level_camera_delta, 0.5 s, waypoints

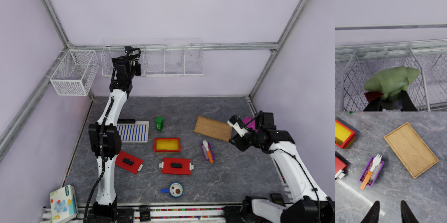R 321 707 412, -33 82 47, 81 -1 58, 29. L -172 531 790, 11 9 99, 99 1 -11, 23. Camera 894, 1 77 64, 100 -1 0

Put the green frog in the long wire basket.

R500500500500500500501 L495476498509498498496
